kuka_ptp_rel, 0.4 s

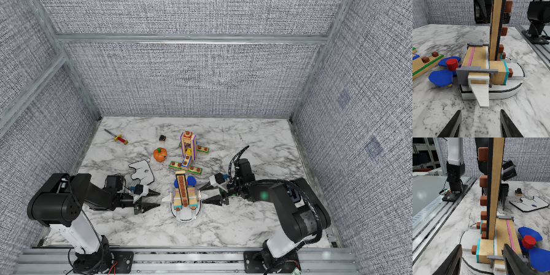R joints 19 91 31 17 -78 -43, 209 -56 115, -18 97 -15, 98 18 -2, 48. L joints 0 99 19 19 75 60, 221 139 43, 11 -97 -23, -99 -12 0, 44. Camera -128 -60 869, 64 -1 -77, 0 -100 1

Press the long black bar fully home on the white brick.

R: PTP_REL {A1 2.78, A2 4.99, A3 -4.66, A4 21.31, A5 1.52, A6 11.77}
R: GRIP(48.6)
L: PTP_REL {A1 0.05, A2 0.23, A3 -0.12, A4 0.70, A5 -0.02, A6 -0.36}
L: GRIP(44.6)
